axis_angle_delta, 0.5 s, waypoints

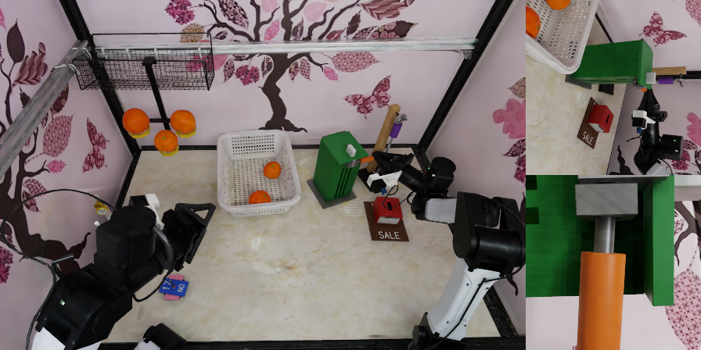R 503 -279 208, 78 63 0, -1 0 100, 8. L 180 188 369, 77 -48 -42, 23 -39 89, 61. Camera -139 77 873, 65 -1 -76, -2 -100 -1

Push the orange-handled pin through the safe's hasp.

right position: -0.5 1.7 -0.4; gripper: 0.0
left position: 0.0 0.0 0.0; gripper: 6.0
